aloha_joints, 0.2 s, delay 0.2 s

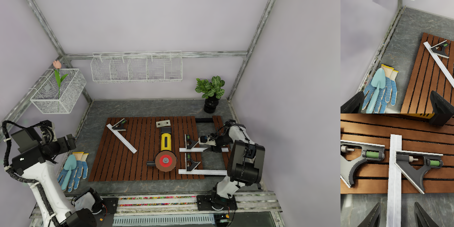R joints -17 94 60 -62 -39 -112, 274 -277 79, 11 63 -77, 99 0 13, 49. L joints 39 54 68 -62 14 14, 217 426 270, 66 23 -72, 34 -94 0, 94. Camera -123 -64 883, 63 -2 -77, -3 -100 0
[0.685, 0.935, 1.195, -1.087, 0.246, 0.241, 1.00, -0.291, 1.636, 1.043, -1.076, -0.684, -1.951, 0.52]

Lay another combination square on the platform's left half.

[0.685, 0.935, 1.195, -1.087, 0.246, 0.241, 1.00, -0.291, 1.683, 1.044, -1.066, -0.683, -1.940, 0.53]
